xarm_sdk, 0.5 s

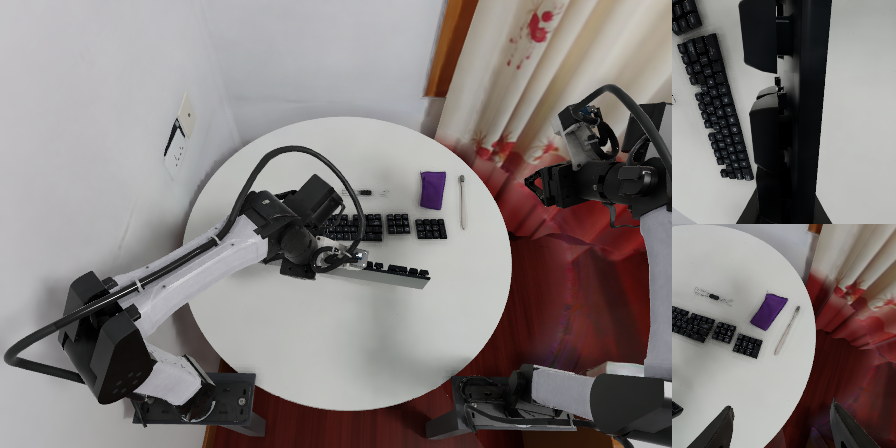R 325 -316 318, 65 21 -73, 33 -94 3, 61. L 241 85 159, 22 -20 -95, -95 17 -26, 22. Camera -105 40 871, 51 1 -86, 1 -100 0
right.set_servo_cartesian([325.4, -316.1, 318.5, 177.8, -42.7, 20.8])
right.set_gripper_position(567)
left.set_servo_cartesian([240.6, 85.3, 159.3, -165.0, -8.7, -102.4])
left.set_gripper_position(204)

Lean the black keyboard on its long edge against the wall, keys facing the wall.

right.set_servo_cartesian([327.1, -326.8, 305.1, 179.1, -39.2, 16.2])
right.set_gripper_position(579)
left.set_servo_cartesian([240.5, 85.4, 159.2, -165.0, -8.7, -102.4])
left.set_gripper_position(0)
